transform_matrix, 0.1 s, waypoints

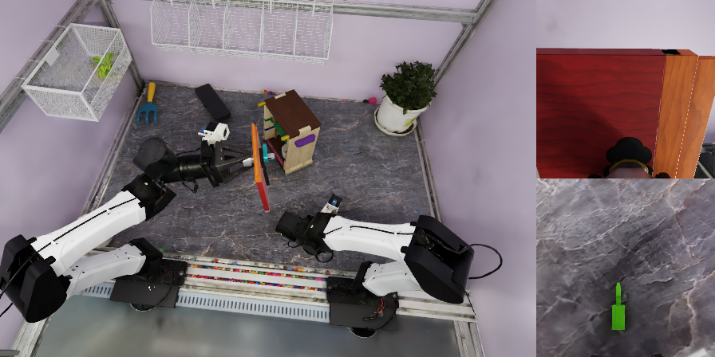R 171 -187 48, 55 -27 -79, -42 -91 2, 25. L 193 39 350, 18 -97 14, -2 14 99, 28. Camera -160 -30 888, 50 3 -87, 10 -100 2
right matrix: 0.725 -0.421 0.546 0.171 -0.323 -0.907 -0.271 -0.187 0.609 0.020 -0.793 0.048; gripper: 0.025
left matrix: 0.983 -0.017 0.181 0.193 0.182 0.136 -0.974 0.039 -0.008 0.991 0.137 0.350; gripper: 0.028

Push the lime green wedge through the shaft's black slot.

right matrix: 0.723 -0.406 0.559 0.183 -0.322 -0.914 -0.247 -0.188 0.611 -0.002 -0.792 0.030
left matrix: 0.985 -0.020 0.174 0.192 0.175 0.144 -0.974 0.039 -0.006 0.989 0.145 0.350; gripper: 0.000
